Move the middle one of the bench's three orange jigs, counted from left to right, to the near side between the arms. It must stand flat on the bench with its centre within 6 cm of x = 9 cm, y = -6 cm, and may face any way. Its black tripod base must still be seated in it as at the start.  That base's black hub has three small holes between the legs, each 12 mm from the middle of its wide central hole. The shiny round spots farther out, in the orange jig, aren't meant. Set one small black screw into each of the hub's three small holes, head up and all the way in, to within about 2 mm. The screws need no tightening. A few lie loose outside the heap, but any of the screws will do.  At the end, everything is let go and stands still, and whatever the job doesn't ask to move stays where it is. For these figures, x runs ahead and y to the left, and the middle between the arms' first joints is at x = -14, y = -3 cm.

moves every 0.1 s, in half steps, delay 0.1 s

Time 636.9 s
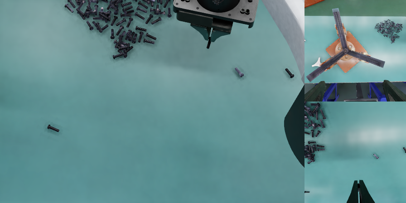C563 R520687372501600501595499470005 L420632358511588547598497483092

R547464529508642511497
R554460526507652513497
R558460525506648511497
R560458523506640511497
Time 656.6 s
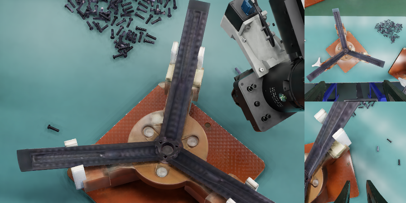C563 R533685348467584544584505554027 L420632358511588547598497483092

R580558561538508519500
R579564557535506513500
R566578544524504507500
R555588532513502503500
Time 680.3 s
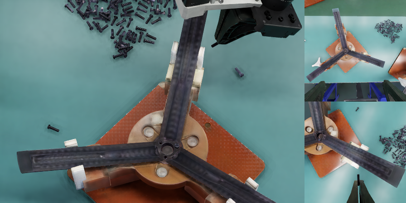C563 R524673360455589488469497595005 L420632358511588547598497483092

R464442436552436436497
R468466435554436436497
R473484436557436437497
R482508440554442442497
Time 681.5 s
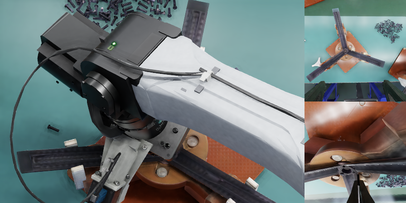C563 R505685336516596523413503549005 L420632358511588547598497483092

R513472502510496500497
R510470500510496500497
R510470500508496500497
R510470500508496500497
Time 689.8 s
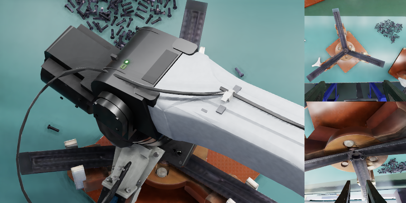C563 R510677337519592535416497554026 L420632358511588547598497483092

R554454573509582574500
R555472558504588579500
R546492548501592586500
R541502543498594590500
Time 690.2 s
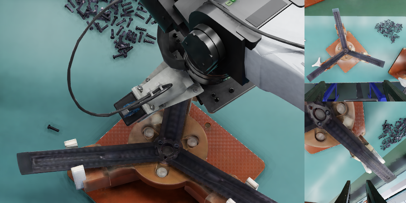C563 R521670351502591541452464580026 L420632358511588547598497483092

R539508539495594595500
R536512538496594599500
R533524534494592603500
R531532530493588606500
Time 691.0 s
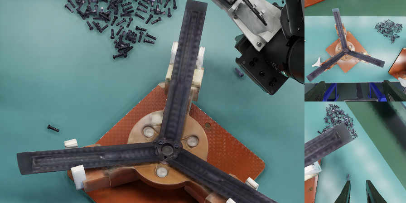C563 R533681366467565569571469563026 L420632358511588547598497483092

R508614500481528557500
R509630492477518539500
R506606491480510524500
R505582493485504515500
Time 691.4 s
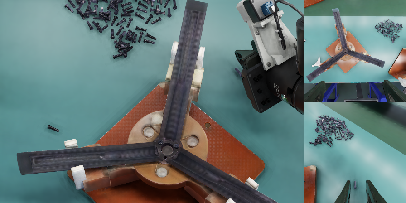C563 R534696368462556573586492551026 L420632358511588547598497483092

R503556495489502508500
R504542497493500506500
R504530497493500506500
R504524497493498504500
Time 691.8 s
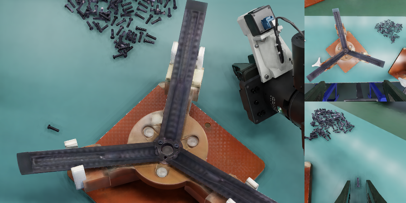C563 R534702367461557573587496549026 L420632358511588547598497483092

R504522497495498503500
R504520497495498503500
R504520497495498503500
R504520497495498503500
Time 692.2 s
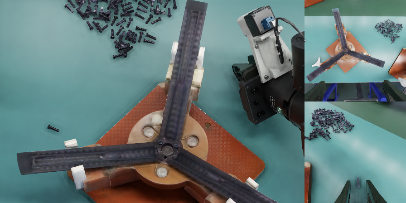C563 R534703367461557573587497549026 L420632358511588547598497483092

R504516497
R502508500
hold
hold
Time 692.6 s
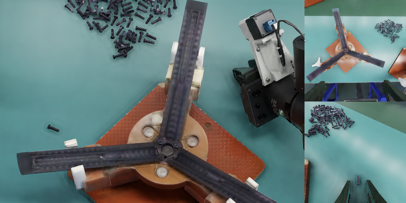C563 R534705367460558571587499550026 L420632358511588547598497483092

hold
hold
R500504502500496500500
R501510504500492500500
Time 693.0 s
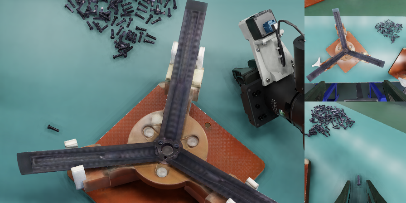C563 R534705367460558571587499550026 L420632358511588547598497483092

R499510504500490498500
R497506507502490498500
R493498507504490497500
R494496509506492499500
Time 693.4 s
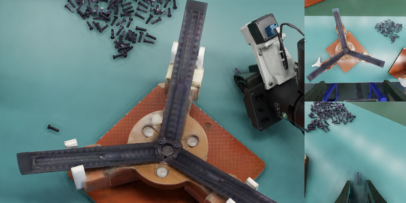C563 R535708366457559568585501552026 L420632358511588547598497483092

R494494511506494499500
R496494511506496499500
R496494511505498497500
R496494509505498497500
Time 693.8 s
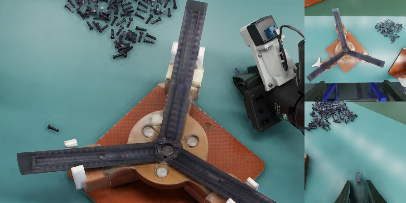C563 R535709366456559568584501554026 L420632358511588547598497483092

R498496509
R498498509
R498498509
R497500507
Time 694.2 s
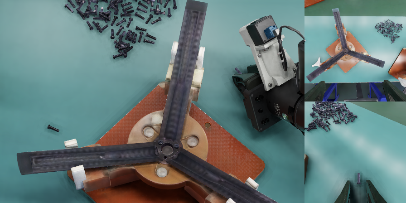C563 R535709366456558568584501554026 L420632358511588547598497483092

R497500507
R497500507
R499500504
R499500504
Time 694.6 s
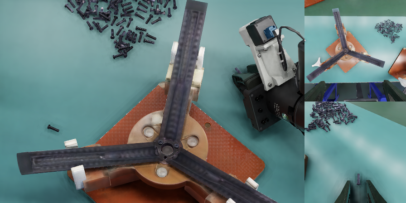C563 R535709367456558569584500554026 L420632358511588547598497483092

R499498504
R499498504
R499498504
hold
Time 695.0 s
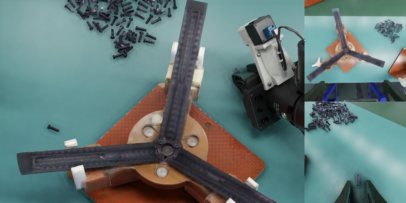C563 R535709367456558569584499554026 L420632358511588547598497483092

hold
hold
hold
R500498500500500500475
R500498500500500500475
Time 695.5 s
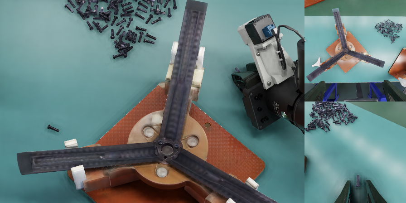C563 R534709367456558569584499555017 L420632358511588547598497483092

R500498500500500500493
hold
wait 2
R502480500
R502462500
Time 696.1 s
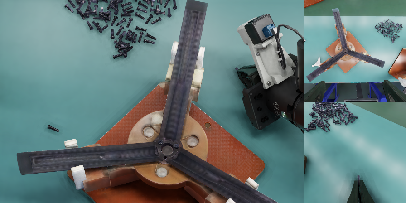C563 R534709367456558568584499555005 L420632358511588547598497483092

R499422496502498498497
R494384499507496496497
R484342503514488489497
R478322502519482482497
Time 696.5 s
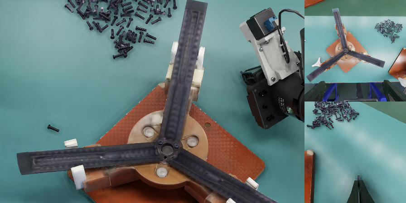C563 R536702364458566563583501555005 L420632358511588547598497483092

R465332489518468468497
R459348478518458458497
R454376466517444443497
R453394461519434435497
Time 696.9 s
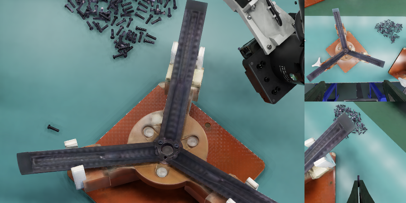C563 R531680359461575554572488569005 L420632358511588547598497483092

R450416457520422429497
R450432457520414427497
R452460457515410425497
R452490457511406424497
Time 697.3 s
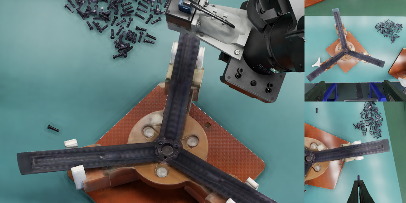C563 R523666348473588539522466591005 L420632358511588547598497483092

R454510454507402423497
R454516456505400425497
R455524458506400429497
R457532458504400432497
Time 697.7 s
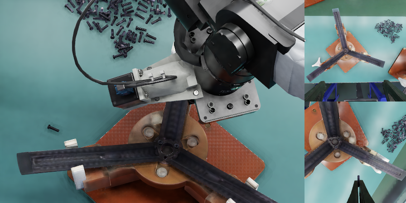C563 R516667339490595528468470590005 L420632358511588547598497483092

R464540462501408436497
R467542468499416443497
R476542480499434455497
R481540486499446465497
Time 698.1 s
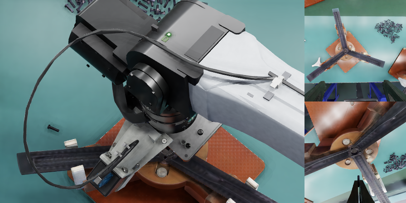C563 R509674332508596526423490563005 L420632358511588547598497483092

R491536494500466480497
R498536498502480487497
R504536497500490492497
R507536494498494492497
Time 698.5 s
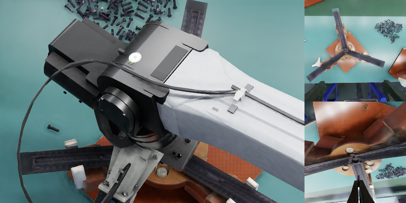C563 R507678332513595528413497549005 L420632358511588547598497483092

R505528493496496493497
R505522493497498495497
R503520493
R503518493
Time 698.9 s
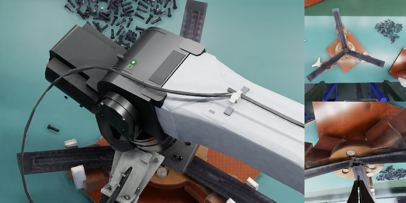C563 R507679332514595528412498548005 L420632358511588547598497483092

R505518493
R503520493
R503516495
R501510496
R502504498
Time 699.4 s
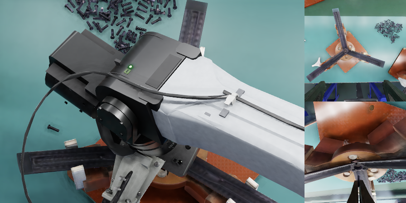C563 R507681331515595527412501548005 L420632358511588547598497483092

hold
hold
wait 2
R500504498
R499508494
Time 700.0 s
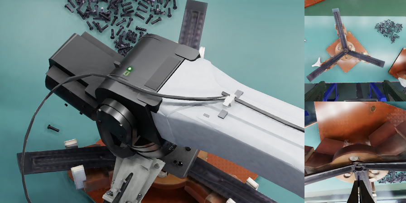C563 R507682331515595527412501548005 L420632358511588547598497483092

R498510492
R498508490
R499504494
R501502496
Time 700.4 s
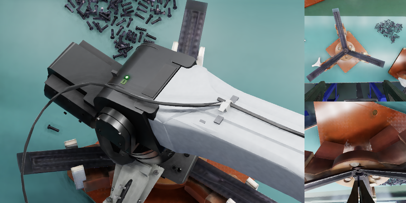C563 R507684330516595527411502546005 L420632358511588547598497483092

R500500498
R500498498
R500496498
R500496498
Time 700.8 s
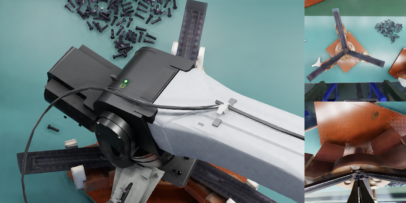C563 R507685329516595527411502546005 L420632358511588547598497483092

R500494500
R498494500
R498494500
R500494500
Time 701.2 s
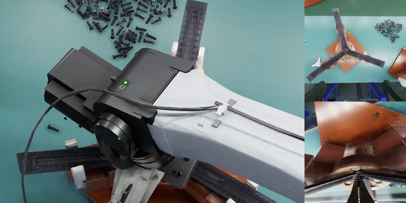C563 R507685329516595526412502547005 L420632358511588547598497483092

R500494500
R500494500
R500494500
R500494500
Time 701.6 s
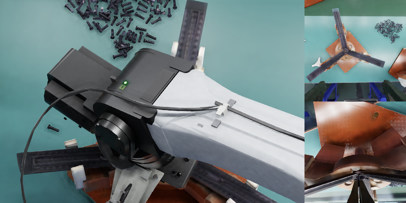C563 R507685329516595526412502547005 L420632358511588547598497483092

R500494500
R500494500
R500494500
R500494500
R500496500
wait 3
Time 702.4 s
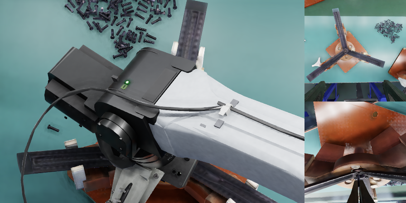C563 R507685329515595527412501547005 L420632358511588547598497483092

hold
hold
R498500498
hold
R498502498
R500502498
hold
hold
hold
R500502500
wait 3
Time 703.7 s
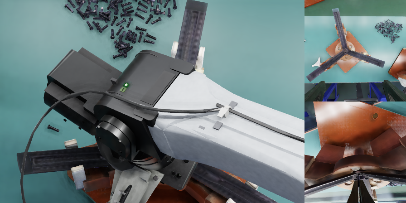C563 R507685329516595527412501547005 L420632358511588547598497483092

R500502500
hold
R500502500
R500504500
hold
R500504498
hold
R500504500
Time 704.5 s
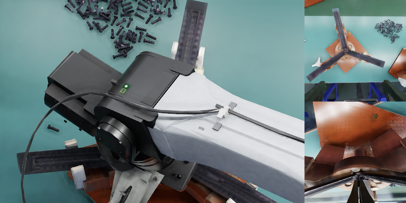C563 R507686329515595527412501547005 L420632358511588547598497483092

R500504500
R500504500
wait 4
R500504500505500497497
R500504498509500494497
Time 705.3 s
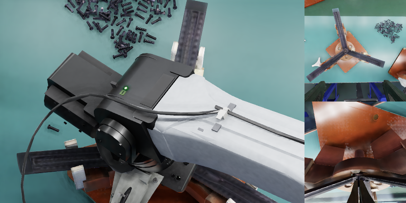C563 R507686329515595527412501547005 L420632358511588547598497483092

R500502498513500491497
R500502500513500491497
R500504500511500494497
R500504500507500494497
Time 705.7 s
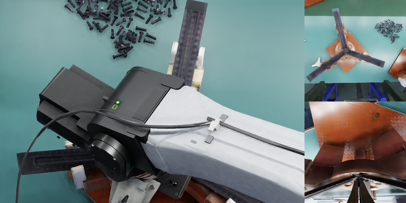C563 R507686328519592533412501547005 L420632358511588547598497483092

R500504500504500497514
R500504500502500498509
R500504500502500498505
hold
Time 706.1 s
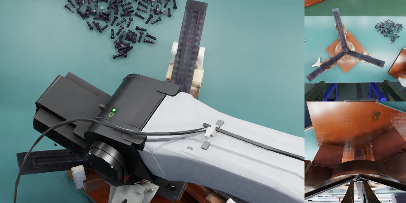C563 R507686328520591536412501547014 L420632358511588547598497483092

R502504500
R502504500
R502504500
R500488500
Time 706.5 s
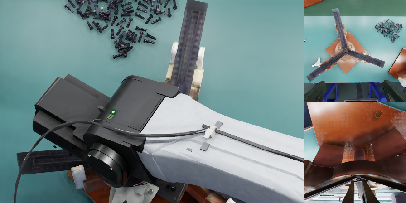C563 R507686328520591536412501547013 L420632358511588547598497483092

R500472500
R495448505498500502500
R488424511499500506500
R482410520491500514517
R485408526483502518517
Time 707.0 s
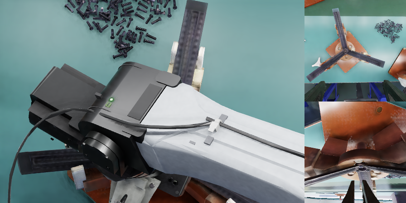C563 R507677328522591535412503547022 L420632358511588547598497483092

R485422528475500519508
R491446526473498518500
R491476516474496513500
R489488508476494513500
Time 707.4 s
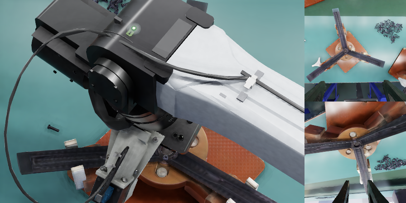C563 R507664332515595528413500549030 L420632358511588547598497483092

R491496504480494510500
R491500504484496509500
R493504504487498507500
R495506503491498504500
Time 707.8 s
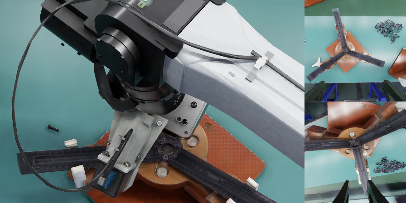C563 R507662333511597522412499547030 L420632358511588547598497483092

R495508503491498504500
R497506505493498504500
R497506505493498504500
R497506505
